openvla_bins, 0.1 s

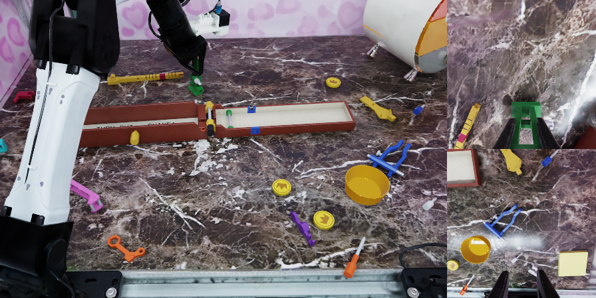R 370 -103 573, 1 54 84, 100 -1 0, 26. L -63 -184 844, 28 53 80, 54 60 -59, 21. Camera 540, -2 -70 -72

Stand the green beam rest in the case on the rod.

128 128 128 128 128 128 71 127 122 119 127 128 129 43
